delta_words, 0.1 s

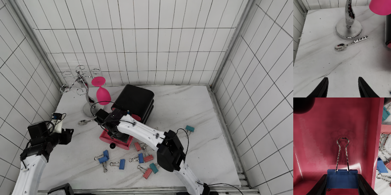R -130 776 391, 2 97 24, 92 7 -38, 49. L -413 743 404, 6 65 76, 100 0 -7, 51. Camera 901, 0 76 65, 100 0 0

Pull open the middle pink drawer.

R left 4 down 10 away 3 tipaway 2 cw 1 tipleft 3 close 44 L open 1
